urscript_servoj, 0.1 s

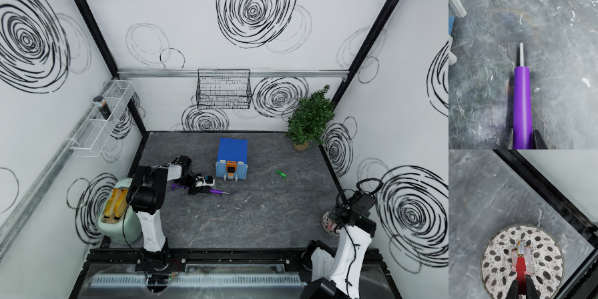R joints -39 40 36 -55 5 4, 140 -438 123, 33 -40 -86, -72 -69 4, 8. L joints -9 112 60 -32 44 85, 317 129 20, -4 -69 -72, -99 10 -4, 16. Camera -126 52 888, 64 0 -77, 0 -100 1
servoj([-0.6870, 0.7017, 0.6300, -0.9668, 0.0818, 0.0778]) # right
rq_move(233) # right
servoj([-0.1629, 1.9581, 1.0526, -0.5503, 0.7723, 1.4867]) # left
rq_move(212) # left

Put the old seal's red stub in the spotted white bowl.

servoj([-0.8179, 0.7664, 0.6498, -1.0117, -0.0268, -0.0119]) # right
rq_move(251) # right
servoj([-0.1663, 1.9621, 1.0586, -0.5496, 0.7789, 1.4850]) # left
rq_move(255) # left
